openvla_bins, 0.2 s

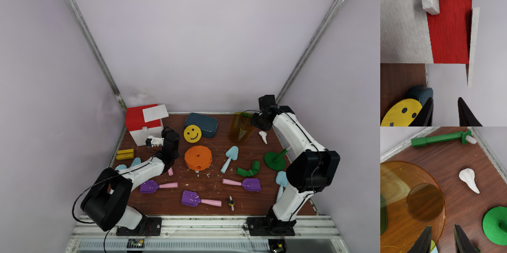R 396 -9 797, 22 21 95, 86 43 -29, 27. L -131 22 764, -28 -58 76, 1 -80 -61, 35. Camera 800, -1 -64 -77

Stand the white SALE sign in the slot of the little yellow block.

128 128 128 128 128 128 73 132 128 143 137 124 126 94
